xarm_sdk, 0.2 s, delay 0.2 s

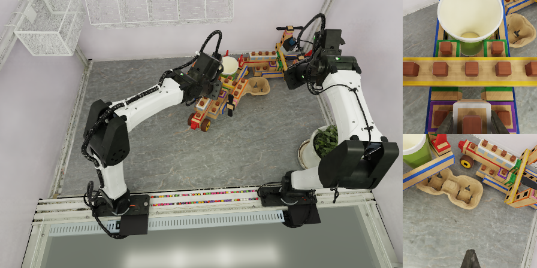R 363 -313 255, 63 14 -76, 40 -90 17, 0. L 381 -55 194, 59 -36 -72, -50 -86 3, 31. Camera -163 7 844, 47 -1 -88, -6 -100 -2
right.set_servo_cartesian([362.6, -313.4, 254.7, 167.8, -38.5, 31.6])
right.set_gripper_position(0)
left.set_servo_cartesian([380.9, -55.3, 194.0, 178.0, -43.8, -28.9])
left.set_gripper_position(291)

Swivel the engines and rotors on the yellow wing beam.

right.set_servo_cartesian([362.4, -313.3, 254.5, 167.9, -38.4, 31.5])
left.set_servo_cartesian([375.9, -75.0, 192.4, 180.5, -43.1, -30.1])
left.set_gripper_position(0)
